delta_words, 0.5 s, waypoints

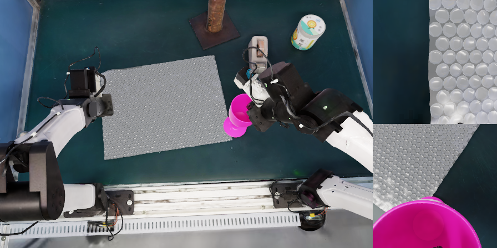R 168 668 254, -32 88 36, 74 -1 68, 0. L -275 815 321, -6 91 42, 99 1 13, 33. Camera 831, 0 95 30, 100 0 0

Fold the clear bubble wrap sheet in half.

R down 4 near 1 ccw 1 tipleft 1 L right 1 down 2 tipaway 0 close 23
